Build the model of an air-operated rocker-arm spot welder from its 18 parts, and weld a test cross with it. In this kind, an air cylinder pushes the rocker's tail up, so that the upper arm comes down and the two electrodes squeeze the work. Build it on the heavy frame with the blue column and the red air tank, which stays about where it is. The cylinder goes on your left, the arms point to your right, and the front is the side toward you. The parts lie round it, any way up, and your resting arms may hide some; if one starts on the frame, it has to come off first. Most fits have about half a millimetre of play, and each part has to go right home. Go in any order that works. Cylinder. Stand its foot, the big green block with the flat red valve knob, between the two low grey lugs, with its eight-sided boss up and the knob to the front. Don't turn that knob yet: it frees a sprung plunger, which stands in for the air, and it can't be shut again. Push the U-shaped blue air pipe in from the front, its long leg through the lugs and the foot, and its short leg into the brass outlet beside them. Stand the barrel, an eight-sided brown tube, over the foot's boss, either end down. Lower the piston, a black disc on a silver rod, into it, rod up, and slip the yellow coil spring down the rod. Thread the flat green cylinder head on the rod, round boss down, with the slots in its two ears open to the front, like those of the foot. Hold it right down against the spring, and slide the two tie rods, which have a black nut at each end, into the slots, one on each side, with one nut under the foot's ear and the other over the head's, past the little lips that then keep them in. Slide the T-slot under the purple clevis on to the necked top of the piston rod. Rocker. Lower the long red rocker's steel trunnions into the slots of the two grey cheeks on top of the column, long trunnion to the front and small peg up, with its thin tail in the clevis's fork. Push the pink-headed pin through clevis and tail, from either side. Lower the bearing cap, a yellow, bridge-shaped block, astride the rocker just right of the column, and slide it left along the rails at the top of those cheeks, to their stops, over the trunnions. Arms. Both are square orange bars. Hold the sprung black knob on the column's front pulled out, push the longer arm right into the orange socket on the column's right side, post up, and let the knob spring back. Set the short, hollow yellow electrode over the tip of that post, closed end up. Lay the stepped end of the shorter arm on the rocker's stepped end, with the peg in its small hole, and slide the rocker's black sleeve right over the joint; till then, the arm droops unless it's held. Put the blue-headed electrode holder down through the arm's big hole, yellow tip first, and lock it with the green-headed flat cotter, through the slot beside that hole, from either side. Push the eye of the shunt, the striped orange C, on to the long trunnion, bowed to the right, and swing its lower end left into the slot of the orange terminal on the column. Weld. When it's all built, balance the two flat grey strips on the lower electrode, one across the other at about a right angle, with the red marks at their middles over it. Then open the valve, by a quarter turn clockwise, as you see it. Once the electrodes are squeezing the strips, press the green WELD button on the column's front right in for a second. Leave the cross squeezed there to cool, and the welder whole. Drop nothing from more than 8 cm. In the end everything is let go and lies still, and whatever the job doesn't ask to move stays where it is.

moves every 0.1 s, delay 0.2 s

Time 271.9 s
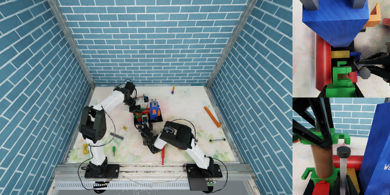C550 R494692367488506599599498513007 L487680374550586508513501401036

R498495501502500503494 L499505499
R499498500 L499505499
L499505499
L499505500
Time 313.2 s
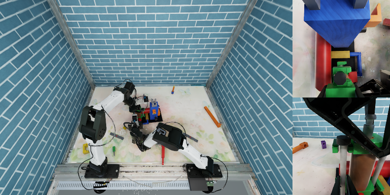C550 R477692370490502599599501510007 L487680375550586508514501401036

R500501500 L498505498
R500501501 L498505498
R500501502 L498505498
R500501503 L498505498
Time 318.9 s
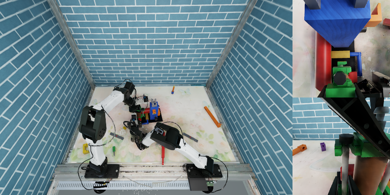C550 R476693374492499600600502508013 L487680375550586508514501401036

R502499497 L499505498
R503499495 L499505498
R503499493 L499505498
R503499491 L499505498
R503500488 L499505498
R504500486 L499504498
R504499481500502501516 L499505498
R504498479500502502516 L499505498
R504496479500502502509 L499504498
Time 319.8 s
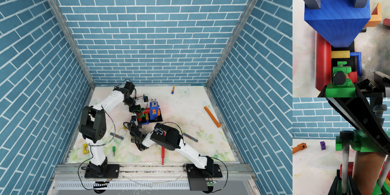C550 R476694372491499600600500509016 L487680375550586508514501401036

R506495486500502503500 L499505498
R508493490500503503509 L499505498
R509491491501503503509 L499505498
R508489489501503504505 L499505498
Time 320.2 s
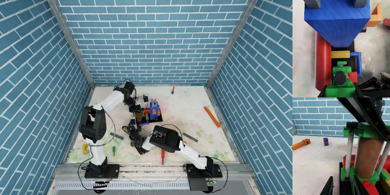C550 R475696367490500599599498510030 L487680375550586508514501401036

R506488487501503504500 L499505498
R506487487501503504500 L499504498
R506487489501503504500 L499505498
R507487493501503504500 L499505498
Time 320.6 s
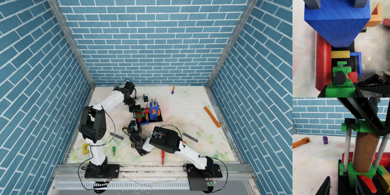C550 R475697365490500599599498510037 L487680375550586508514501401036

R506485495501503505500 L499504498
R506485496501503505500 L499505498
R506486496501503504500 L499504498
R506485496501503504500 L499505498
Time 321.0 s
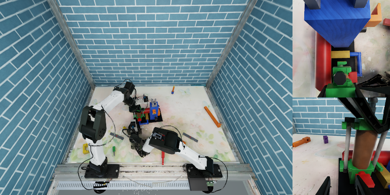C550 R475697363490500600600498510037 L487680375550586508514501401036

R505486496501502504500 L499504498
R504486497501502504500 L499505498
R502488499501501504500 L499504498
R501494500 L499505498
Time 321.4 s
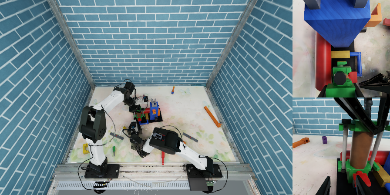C550 R477696362492500600600499508037 L487680375550586508514501401036

L499505498
R500503500 L499505498
R500503500 L499505498
R500503500 L499505498
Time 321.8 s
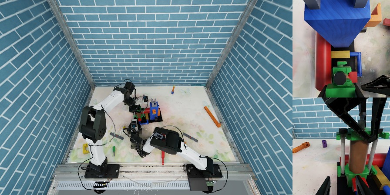C550 R477693362493499600600502507037 L487680375550586508514501401036

R500502500 L499505498
L499505498
L499505498
L499505498
L499505498
L499505498
L499503498
L499502499
L499501499
L500500499499500501490
L500499499
L500498499
L500497500500500500490
L500496500
L500496500
L500496500
L500496500
L500496500
L500496500
L500496500
L500496500
L500496500
L500496500
L500497500
